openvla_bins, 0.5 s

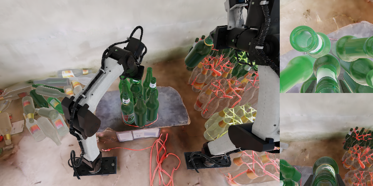R 273 -212 534, -13 -47 87, 99 -14 7, 28. L -22 -88 758, 16 15 98, 95 24 -19, 28. Camera 827, -3 -56 -83

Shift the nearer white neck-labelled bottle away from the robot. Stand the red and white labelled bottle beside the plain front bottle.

127 128 128 128 127 128 0 128 127 125 129 129 127 136
